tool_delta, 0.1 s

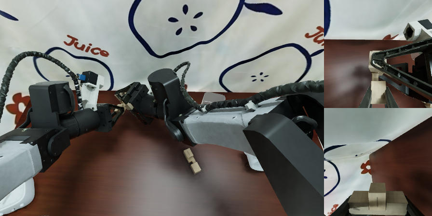R -123 452 308, -79 40 45, 37 91 -16, 69. L -141 447 273, 50 60 63, 86 -43 -29, 19. Camera 552, -3 85 53, 100 4 0

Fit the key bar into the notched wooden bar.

R503502501499499500458 L498501500499499500481
